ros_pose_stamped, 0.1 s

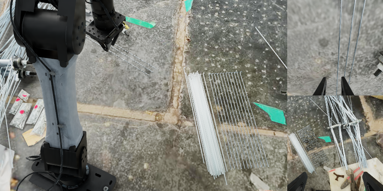R 274 -251 310, 47 2 -88, 2 -100 -2, 95. L 361 317 47, -2 -1 -100, 98 -17 -1, 26. Camera -79 -3 694, 44 21 -87, 43 -90 0
right_pose: {position: {x: 0.2740, y: -0.2513, z: 0.3103}, orientation: {x: -0.970, y: -0.008, z: -0.242, w: 0.010}}
right_gripper: {position: 0.0946}
left_pose: {position: {x: 0.3615, y: 0.3167, z: 0.0472}, orientation: {x: -0.766, y: -0.643, z: 0.010, w: 0.001}}
left_gripper: {position: 0.0262}

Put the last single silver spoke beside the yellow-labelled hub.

right_pose: {position: {x: 0.2739, y: -0.2512, z: 0.3103}, orientation: {x: -0.970, y: -0.008, z: -0.242, w: 0.011}}
left_pose: {position: {x: 0.3438, y: 0.3115, z: 0.0941}, orientation: {x: -0.766, y: -0.642, z: 0.007, w: -0.003}}
left_gripper: {position: 0.0398}
